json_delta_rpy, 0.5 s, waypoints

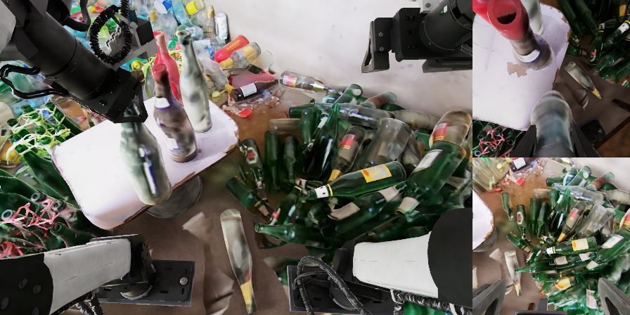R 276 -239 590, 49 1 -87, 3 -100 0, 94. L 213 186 540, 32 -20 -93, -50 -87 2, 36. Camera -83 -1 832, 58 3 -81, 4 -100 -1

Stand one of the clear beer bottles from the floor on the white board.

{"right": {"position": {"x": 0.0, "y": 0.1, "z": 0.1}}, "left": {"position": {"x": 59.2, "y": 63.3, "z": 22.8}, "rotation": {"roll": 8.0, "pitch": -6.5, "yaw": 15.1}, "grip": 0.00}}
